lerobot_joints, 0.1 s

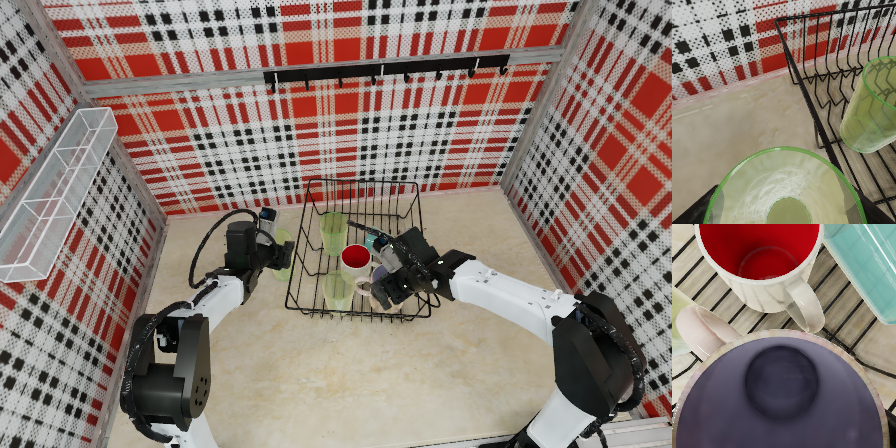R joints 30 99 71 -31 -1 0, 370 -85 107, 44 27 -85, 51 -86 -1, 94. L joints -9 106 67 8 12 7, 513 184 134, 79 -35 -51, -40 -91 0, 80. Camera -71 69 856, 65 -4 -75, -10 -99 -3
{"right_j1.pos": 30.3, "right_j2.pos": 98.6, "right_j3.pos": 70.8, "right_j4.pos": -30.6, "right_j5.pos": -0.8, "right_j6.pos": 0.2, "right_grip.pos": 99, "left_j1.pos": -9.4, "left_j2.pos": 106.4, "left_j3.pos": 67.2, "left_j4.pos": 8.1, "left_j5.pos": 12.4, "left_j6.pos": 7.2, "left_grip.pos": 85}

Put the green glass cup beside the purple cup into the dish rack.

{"right_j1.pos": 30.7, "right_j2.pos": 95.5, "right_j3.pos": 71.4, "right_j4.pos": -31.7, "right_j5.pos": -0.1, "right_j6.pos": 0.2, "right_grip.pos": 100, "left_j1.pos": -8.6, "left_j2.pos": 103.5, "left_j3.pos": 76.0, "left_j4.pos": -4.3, "left_j5.pos": 13.4, "left_j6.pos": 7.9, "left_grip.pos": 69}
